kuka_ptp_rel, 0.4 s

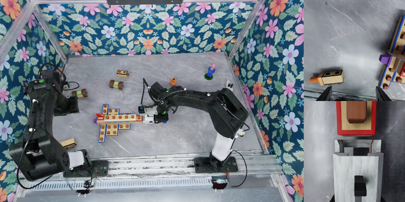R joints 43 103 67 -41 -11 -45, 238 -31 52, -1 28 -96, 100 1 -1, 41. L joints 16 73 66 -74 2 6, 225 365 172, 14 3 -99, 17 -99 0, 53. Camera -148 10 877, 51 -2 -86, -3 -100 1

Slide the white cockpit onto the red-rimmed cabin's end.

R: PTP_REL {A1 0.32, A2 0.27, A3 0.40, A4 -0.04, A5 0.07, A6 0.34}
R: GRIP(0.0)
L: GRIP(52.9)
